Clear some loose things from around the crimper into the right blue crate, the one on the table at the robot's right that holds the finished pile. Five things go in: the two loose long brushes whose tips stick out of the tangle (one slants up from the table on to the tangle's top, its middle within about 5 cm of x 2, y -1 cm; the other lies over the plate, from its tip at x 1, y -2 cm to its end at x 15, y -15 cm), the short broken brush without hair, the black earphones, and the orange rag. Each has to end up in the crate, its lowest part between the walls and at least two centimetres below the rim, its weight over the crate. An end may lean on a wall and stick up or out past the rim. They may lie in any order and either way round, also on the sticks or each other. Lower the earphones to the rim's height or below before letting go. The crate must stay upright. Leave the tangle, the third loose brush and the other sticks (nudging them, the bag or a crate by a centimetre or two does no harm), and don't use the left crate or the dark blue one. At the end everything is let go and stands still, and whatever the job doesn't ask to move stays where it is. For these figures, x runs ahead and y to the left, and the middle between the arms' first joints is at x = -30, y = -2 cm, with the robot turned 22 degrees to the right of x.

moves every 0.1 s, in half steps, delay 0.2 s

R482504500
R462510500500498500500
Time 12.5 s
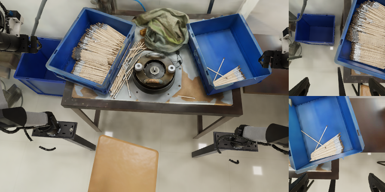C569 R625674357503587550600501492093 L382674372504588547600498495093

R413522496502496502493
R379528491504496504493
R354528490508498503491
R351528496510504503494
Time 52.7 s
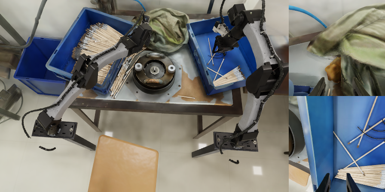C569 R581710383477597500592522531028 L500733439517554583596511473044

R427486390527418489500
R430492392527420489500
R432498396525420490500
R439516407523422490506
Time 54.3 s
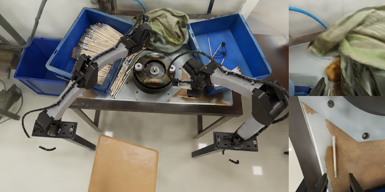C569 R556739345489599503524500597034 L500732439517553583596511473044

R505504493
R505504493
R504502496
hold
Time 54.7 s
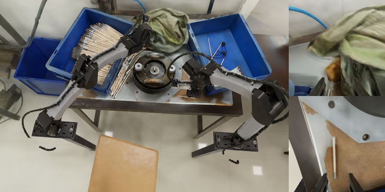C569 R557740344490599503522499597034 L500732439517553583596511473044

R500496500
R500496500
R500496500
R500496500
R500496500
R500496500
R500496500
R500496500
R500496500
hold
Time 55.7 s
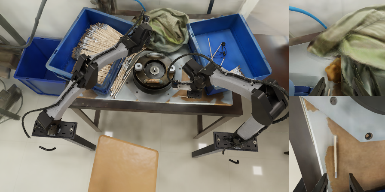C569 R557740344491600503522499598034 L500732439517553583596511473044

hold
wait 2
R498514498500502502500 L497516510
R494530497 L494532521
R491542495498504502500 L492546527498500502500
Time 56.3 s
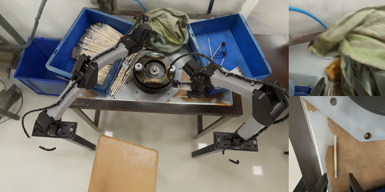C569 R557740344490599504522498598034 L500732439517553583596511473044

R488548497500506502500 L489572533496500504500
R486548499498506502500 L485598530493500509500
R490552499 L482612522489500513500
R492544501 L487604511489502513500
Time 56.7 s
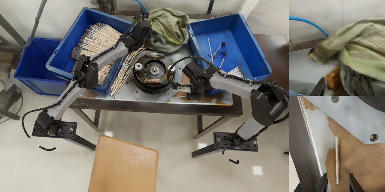C569 R557745343489599505522498597034 L500730444519549585597507475044

R492536501 L491586507493502511500
R492526501 L492572503493504511500
R496524498 L492564503495504509500
R496524498 L492562503495502509500
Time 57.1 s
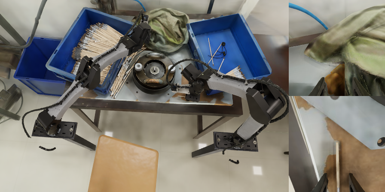C569 R556748343490599504523498597034 L500737445517551584596508475044

R496524498 L492564503495502509500
R496524498496502500489 L490564501493502509500
R494524499496502500489 L490562503495502509500
R496524498498502498482 L490560503495502509500
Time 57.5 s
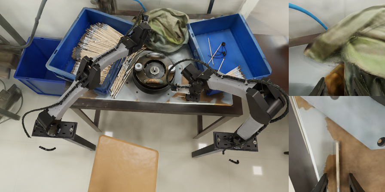C569 R556748343489599504523498597032 L500737445518551584596509475044

R498526498498502498488 L490558501495502509500
R500526498496502496482 L492546499495502507493
R502526500498502496488 L496524498496500504493
R504526500496502496500 L502504500500500500485
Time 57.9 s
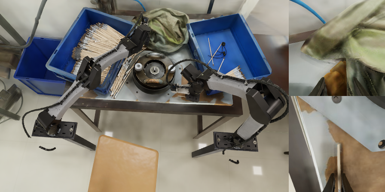C569 R555748342488599504523499597008 L499743445517553583596511474043

R504526500 L502500500500500500489
R504524500 L502500498500500500466
R504522500 L502500498500500500467
R504510498 L502500498500500500467
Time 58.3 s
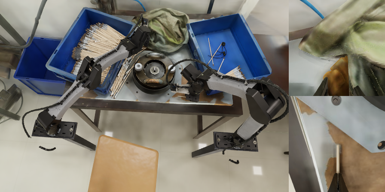C569 R555748342488599504523499597003 L498745445516553583596511474034

R504498498 L502498498
R512468499 L502484496
R520440502 L502470496
R524416504 L503450488
R527398506 L504428484
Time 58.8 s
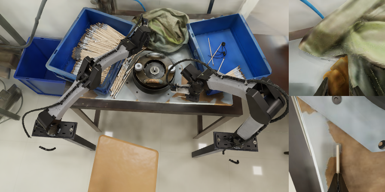C569 R556747342489599503523499597003 L498745445516553583596511474034

R524408504 L505408467
R522428498 L504388457
R518456494 L510382457
R514470495 L517380466507498491490
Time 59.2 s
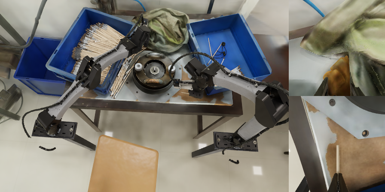C569 R558736343488599504524499597003 L497744443514557581595514473033

R508472499 L512404479507498491490
R504472504 L501432486505496493490
R505472506 L495446492504494496490
R503472506 L495446494506494495470
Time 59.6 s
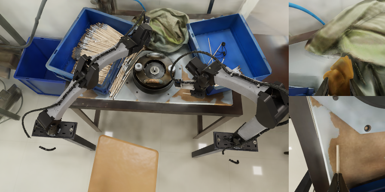C569 R559736342490600502524501597003 L500735439517556581595513471032

R501474506 L498436498507494493470
R500482502 L500434498507494491470
R500492500 L502438498507496491490
L504446498507498493490
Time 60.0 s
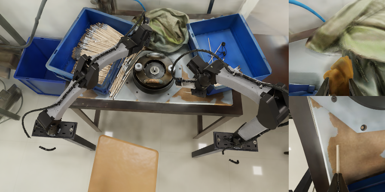C569 R560732343489599503523500597003 L499736439515557581595514472031

L504468498504500496490
L502498498
L500518500
L500524500
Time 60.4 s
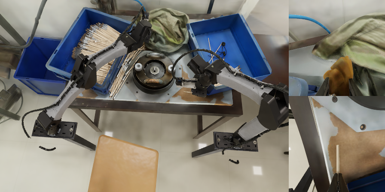C569 R560732343489599503523500597003 L499726438516553583596511474031

L500522500
L500522500
L500522500
L500520500
L500520500
L500520500
L500520500
L500516500
L500510500
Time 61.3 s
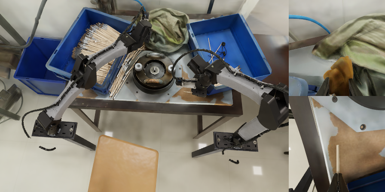C569 R560732343489599503523500597003 L499726438516553583596511474030

hold
hold
hold
hold
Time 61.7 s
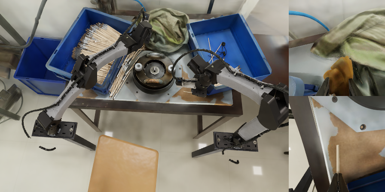C569 R560732343489599503523500597003 L499728438516554583596512474030

L500498500502500500472
hold
hold
L500492502
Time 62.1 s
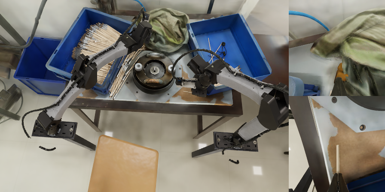C569 R560732343489599503523499597003 L499729438516555582596512474000

L500488502
L500488502
L500490502
L500490502
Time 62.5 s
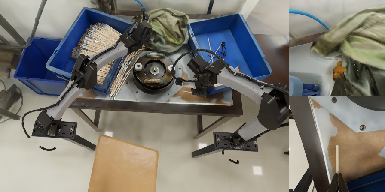C569 R560732343489599503523499597003 L499730438516555582596512474000

L500488502
L500490502
L500490500
L500492502502500498514
L500494504502500496507
L501502508501502494517
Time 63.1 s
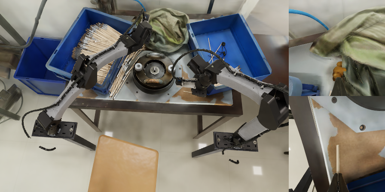C569 R560732343489599503523499597003 L499730438516554582596512474001

L503510510501504492511
L505518512497506490525
L505518516497506488517
L504518520495504490520
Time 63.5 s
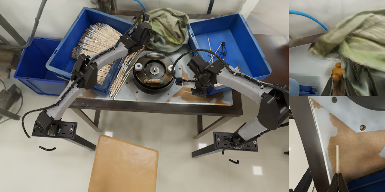C569 R560732343489599503523499597003 L500730439518553583596510473023

L502522520493504495511
L501528516492504497509
L499544506488504501500
L496552500486502503500
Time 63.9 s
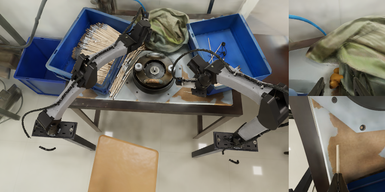C569 R560732343489599503523500597003 L501727441522551583596506471047

L494552499488502503500
L494546499488500503500
L494542499490500503500
L492540501490500503500
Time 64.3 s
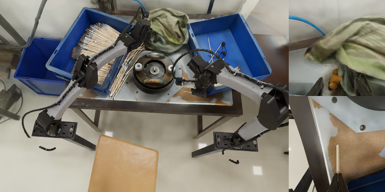C569 R560732343489599503523500597003 L502728442523552582595505470049

L494536501492500503500
L494526501
L498508500
L502494500
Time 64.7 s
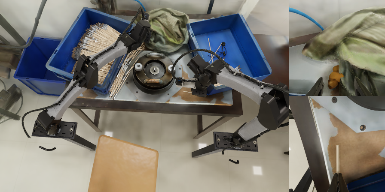C569 R560732343489599503523500597003 L501733441522556580595506469049

L502492500
L502492500
L502492500
L502492500
L502492500
L502494500
L502494500
L502494500
L502494500
L502494500
L502494500
L502494500
L502496500
L502494500
L500496500
L500496500
L500510504
L501524508500504502500
L499538510500506504500
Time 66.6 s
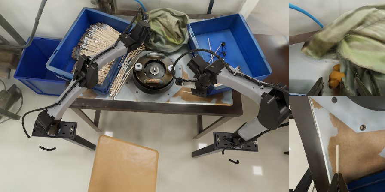C569 R560732343489599503523500597003 L501734442523556580595505470049

L499552512499508506500
L497566512497508510500
L493580513495506513500
L491576511495504511500
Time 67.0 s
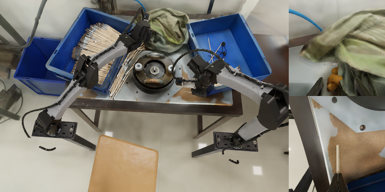C569 R560732343489599503523500597003 L502734443525554580594505467049

L491560509497504508500
L493540507498504504500
L495536507
L492540505496502504500
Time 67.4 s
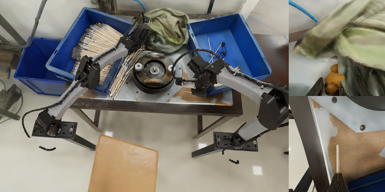C569 R560732343489599503523500597003 L502740443524556580594507466049

L492534505497502506500
L492534505497502506500
L492534503497502506500
L490534503495502507495
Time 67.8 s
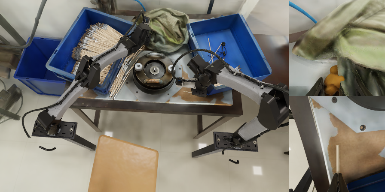C569 R560732343489599503523500597003 L502741444525555580594507466049

L490536503495500507495
L490534503494500505492
L492526499496500504492
L496512496496500502492
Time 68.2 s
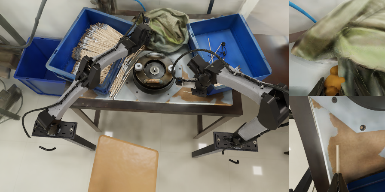C569 R560732343489599503523500597003 L501743444525555579594508465043

L500504496498500502492
L500500498500500500492
L500498498500500500492
L500500498500500500492
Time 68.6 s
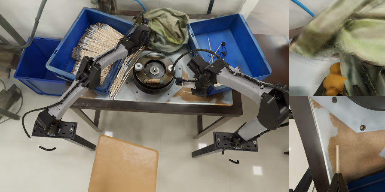C569 R560732343489599503523500597003 L501745444524557579593508465033

L500500498500500502492
L500500498498500502492
L500500498498500502492
L500498498498500502495
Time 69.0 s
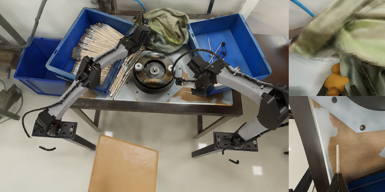C569 R560732343489599503523500597003 L501745444524556579593508465027

L500500498500500500495
L502486498500500500506
L502472496
L503450490
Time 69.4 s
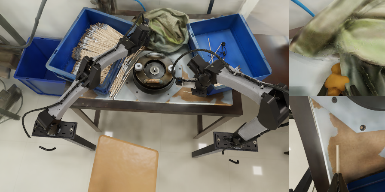C569 R560732343489599503523500597003 L501745444524557579593509465027

L504428484
L505408469
L506390461
L511386463507500493500
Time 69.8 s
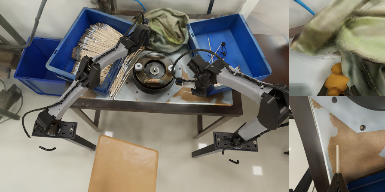C569 R560732343489599503523500597003 L499744443522560577593510465027

L517390472511498489500
L517416484511498489500
L510442495509496489500
L504458500507496491500
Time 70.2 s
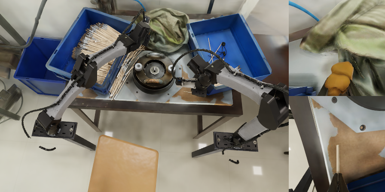C569 R560732343489599503523500597003 L501734437523560576592511463026

L504456502507496491500
L506450503509496489500
L506448503509496489500
L506450503509496489500
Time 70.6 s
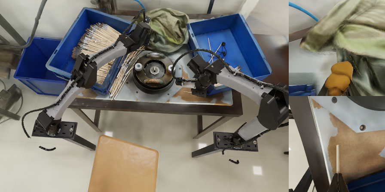C569 R560732343489599503523500597003 L500735437523561576592512463026

L506454503509498491500
L506468501507498493500
L506490499504500498506
L504508500
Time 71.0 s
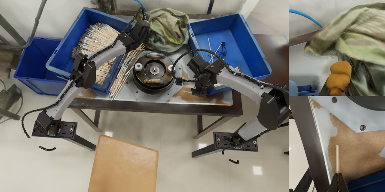C569 R560732343489599503523500597003 L501728437524557579593509465024

L500516498496500502506
L498516500
L498514500
L498514500
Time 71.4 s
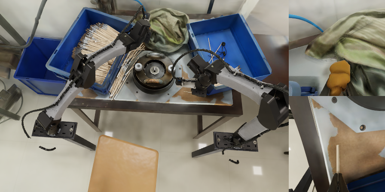C569 R560732343489599503523500597003 L501727437524556579594508466022

L498514500
L500514500
L500518500
L498518500
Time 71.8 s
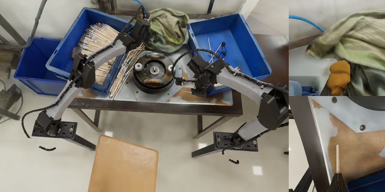C569 R560732343489599503523500597003 L501726437524556579594508466022

L500520500
L498516500
L498512500
hold
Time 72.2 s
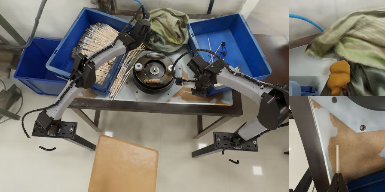C569 R560732343489599503523500597003 L501728437523557579593509466022

L500496502
L500496502
R502482502500504500506 L501478494502502496500
R502462502500508500500 L505460487501502494500
R507414509500520500500 L513414467503504488500
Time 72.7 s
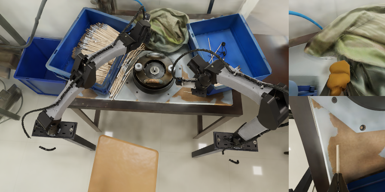C569 R560732343489599503523500597003 L501729437523558578593509466022

R511376515500530500500 L521358448504504482500
R533370547500542498500 L537336422509508467500
R557386571496550496500 L550336409512512455500
R582434599489554491500 L559374396513516441500
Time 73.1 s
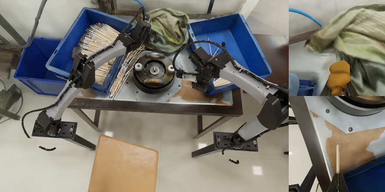C569 R558715349485599509534497594003 L502722432525558578594506465022

R589472614485554489500 L567406397514518430500
R588490620487550491500 L574428393515518422500
R582486623491546495500 L584424390516520414500
R578484627504548500500 L588406389519520408500
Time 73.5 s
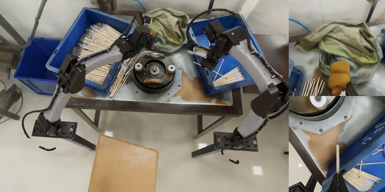C569 R569705372488599511561498580003 L510714414543549576590485459022

R577486631512550501500 L586388390521520404500
R569526614506554501500 L578382394520516414500
R560560605500556500500 L571384397517512424500
R543618568484554496500 L551394419515508440500
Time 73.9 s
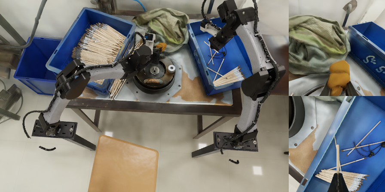C569 R581702396489597520579496561003 L523714396563529572576458450022

R526652544473552494500 L531420443512502455506
R514650523479544494500 L506448475507498471500
R509636515489538495500 L493466495504496484500
R509610513502526496500 L488482503503496492500
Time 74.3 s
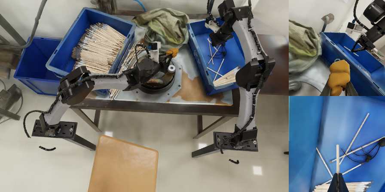C569 R586723404494599510592502540003 L532703383571509569561445444021

R506586524510516497500 L490490501
R505554528516508497500 L492492501
R503530530516506499500 L492492501
R504512524514504497500 L494492501
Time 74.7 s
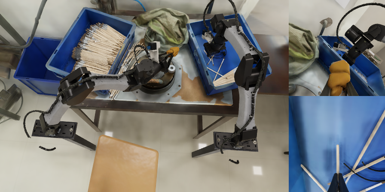C569 R586741403496600505595503530003 L532702384571507571561443444021

R505502516510502497500 L494490501
R507500507508502495519 L496488500
R508500503504502496519 L498488500
R508498501504502496513 L498486500
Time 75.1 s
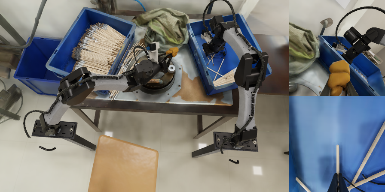C569 R586743406495599509595502530010 L531702383570506571561443445021

R508494501 L498486500
R508494499 L498488500
R506492499 L498488500
R504490502 L498488502
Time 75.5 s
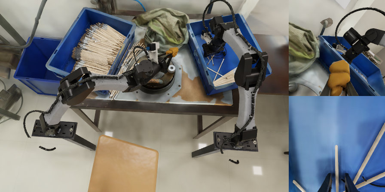C569 R586744405496599509596501529022 L531702383570506571561443445021

R502490502 L498490500
R500492502 L498492502
R500492502
R498492502
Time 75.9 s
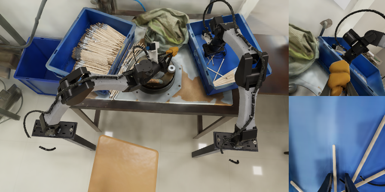C569 R587744406497599510596500529022 L531701383570505571560443444021

R498494500
hold
hold
hold
